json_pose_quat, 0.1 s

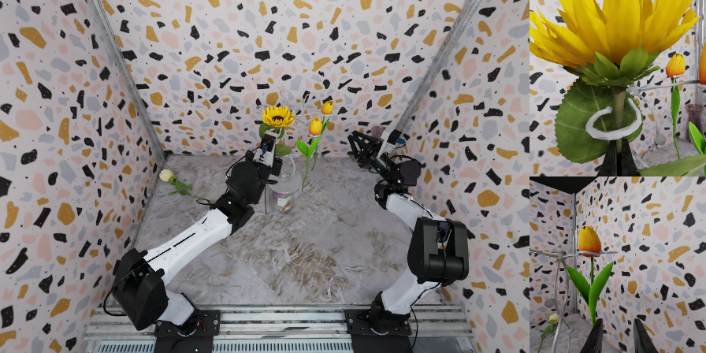R 463 -227 398, 64 68 37, 72 -69 2, 28. L 396 44 432, 91 -35 23, -33 -94 -12, 4. Camera -124 88 885, 65 -3 -76, -1 -100 3
{"right": {"position": [0.463, -0.227, 0.398], "rotation": [0.321, -0.513, -0.227, -0.763], "gripper": 0.028}, "left": {"position": [0.396, 0.044, 0.432], "rotation": [0.097, 0.603, -0.151, 0.778], "gripper": 0.004}}

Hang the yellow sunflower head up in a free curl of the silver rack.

{"right": {"position": [0.464, -0.227, 0.398], "rotation": [0.321, -0.514, -0.226, -0.763]}, "left": {"position": [0.392, 0.051, 0.429], "rotation": [0.097, 0.589, -0.150, 0.788], "gripper": 0.001}}
